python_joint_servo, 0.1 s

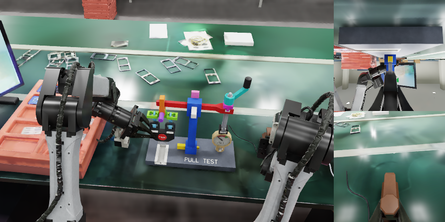R joints -20 111 34 53 -16 -5, 431 -310 52, 92 -5 -39, -7 -100 -3, 18. L joints 1 123 84 -56 60 -85, 384 67 88, -1 -86 -50, 100 -1 0, 18. Camera -262 -45 730, 76 8 -64, 10 -99 0
right.servo_j([-0.356, 1.940, 0.587, 0.930, -0.272, -0.095])
right.gripper.move(0.018)
left.servo_j([0.026, 2.145, 1.473, -0.980, 1.045, -1.483])
left.gripper.move(0.018)

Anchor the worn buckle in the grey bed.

right.servo_j([-0.361, 1.800, 0.483, 0.871, -0.311, -0.121])
right.gripper.move(0.000)
left.servo_j([0.027, 2.146, 1.458, -0.951, 1.045, -1.482])
left.gripper.move(0.000)
